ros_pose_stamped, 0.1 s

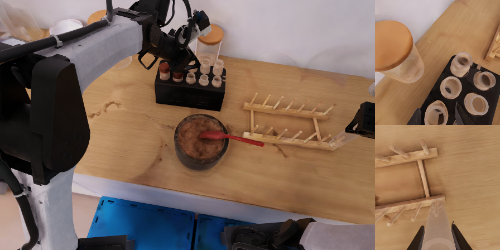R 240 -450 122, 22 -12 -97, -36 -93 3, 29. L 489 -64 125, 29 -68 -68, -93 -38 -2, 37. Camera 52 0 556, 46 -7 -89, -7 -100 4
right_pose: {position: {x: 0.2401, y: -0.4498, z: 0.1220}, orientation: {x: 0.975, y: -0.180, z: 0.122, w: 0.038}}
right_gripper: {position: 0.0295}
left_pose: {position: {x: 0.4889, y: -0.0644, z: 0.1247}, orientation: {x: 0.758, y: -0.515, z: 0.337, w: 0.218}}
left_gripper: {position: 0.0373}

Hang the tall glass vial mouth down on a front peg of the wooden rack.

right_pose: {position: {x: 0.2421, y: -0.4493, z: 0.1173}, orientation: {x: 0.975, y: -0.181, z: 0.125, w: 0.032}}
right_gripper: {position: 0.0230}
left_pose: {position: {x: 0.4898, y: -0.0635, z: 0.1189}, orientation: {x: 0.764, y: -0.508, z: 0.333, w: 0.218}}
left_gripper: {position: 0.0364}
